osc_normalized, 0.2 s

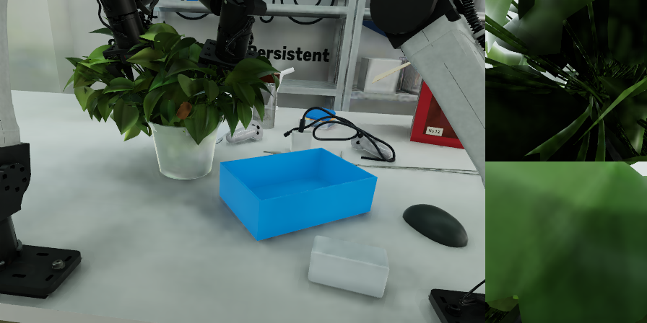R 374 91 177, 47 21 -86, 6 -98 -21, 63. L 371 248 177, 24 -18 -95, -3 -98 18, 60. Camera -296 -18 281, 93 9 -35, 11 -99 4

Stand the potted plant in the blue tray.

[0.003, 0.005, -0.005, 0.000, 0.002, -0.003, -0.33, 0.000, -0.003, -0.002, 0.002, 0.002, -0.011, -0.30]
